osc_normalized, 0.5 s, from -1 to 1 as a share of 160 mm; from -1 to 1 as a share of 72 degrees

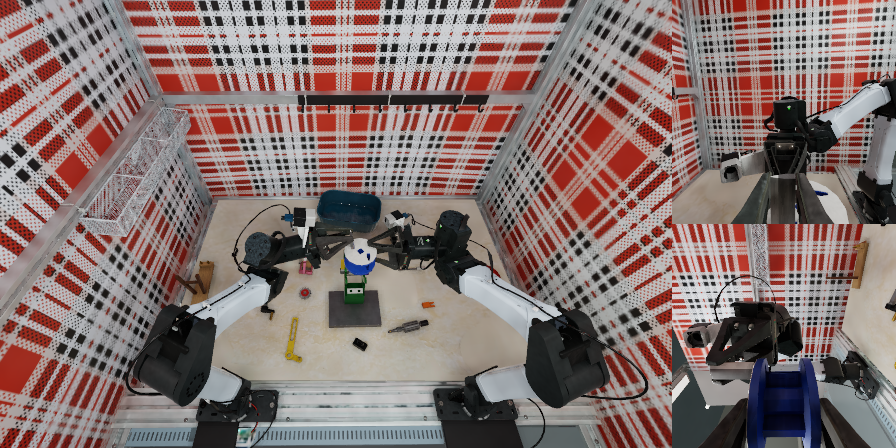R 280 -37 313, -1 100 1, 0 1 -100, 47. L 274 26 376, 9 -96 28, -100 -9 -1, 18. Camera -125 52 895, 64 0 -77, -1 -100 0

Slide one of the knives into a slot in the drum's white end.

[0.000, 0.000, 0.000, -0.001, 0.002, 0.000, 0.25, 0.005, 0.001, -0.007, 0.003, 0.001, 0.006, 0.91]
